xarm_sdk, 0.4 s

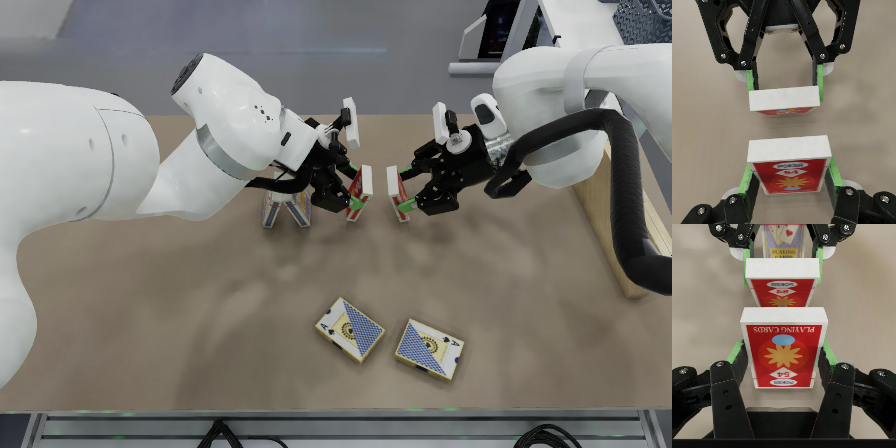R 543 -122 69, 1 78 -62, 100 0 1, 60. L 543 -45 73, 1 -68 -74, -100 0 -1, 60. Camera 23 -5 778, 54 0 -84, -1 -100 0
right.set_servo_cartesian([543.5, -121.8, 68.7, 179.4, -51.6, 90.2])
right.set_gripper_position(582)
left.set_servo_cartesian([542.6, -44.6, 73.4, -179.5, -42.6, -90.2])
left.set_gripper_position(583)

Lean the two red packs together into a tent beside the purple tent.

right.set_servo_cartesian([544.4, -120.5, 69.8, 179.3, -52.1, 90.3])
right.set_gripper_position(189)
left.set_servo_cartesian([544.6, -46.9, 71.8, -179.4, -42.6, -90.2])
left.set_gripper_position(192)
